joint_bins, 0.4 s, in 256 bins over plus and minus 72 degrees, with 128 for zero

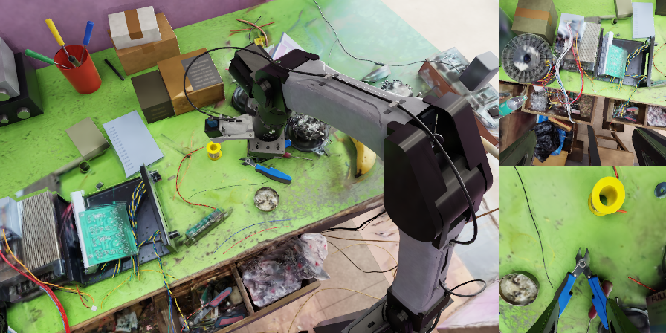R joints 3 114 89 -58 -6 -54, 406 -194 70, 13 10 -99, 83 -55 6, 46. L joints 12 76 99 -83 6 12, 277 271 314, 51 0 -86, -2 -100 -1, 92. Camera 120 22 701, 37 -25 -89, -56 -83 0

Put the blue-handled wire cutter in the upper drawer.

128 128 127 129 128 128 133 128 128 128 128 128 128 255
